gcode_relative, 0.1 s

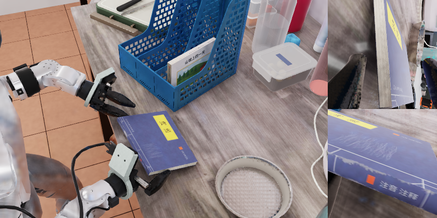R 288 -87 32, 95 23 -22, 26 -96 12, 78. L 307 72 57, 65 -64 -41, 20 -38 90, 50. Camera 68 -498 706, 36 59 -72, 86 -52 0

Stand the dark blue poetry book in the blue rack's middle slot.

T1 G91 G1 X0.0 Y0.0 Z0.0 A0.0 B0.0 C0.0 S76.9
T2 G91 G1 X-2.1 Y-4.7 Z-0.4 A-2.6 B1.4 C1.4 S50.6
